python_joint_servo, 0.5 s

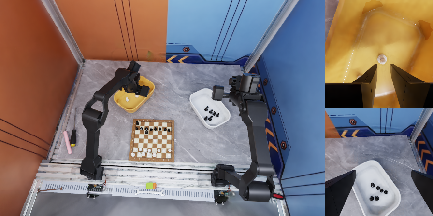R joints -1 71 75 -45 0 1, 355 -316 286, 76 -2 -65, -4 -100 -1, 86. L joints -18 127 105 -53 -1 -3, 466 158 60, 25 -7 -97, -25 -97 0, 20. Camera -105 -19 940, 47 1 -88, 5 -100 1
right.servo_j([-0.022, 1.232, 1.307, -0.782, 0.006, 0.012])
right.gripper.move(0.086)
left.servo_j([-0.313, 2.211, 1.833, -0.931, -0.009, -0.056])
left.gripper.move(0.020)

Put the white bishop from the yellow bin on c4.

left.servo_j([-0.312, 2.235, 1.820, -0.893, -0.009, -0.053])
left.gripper.move(0.021)
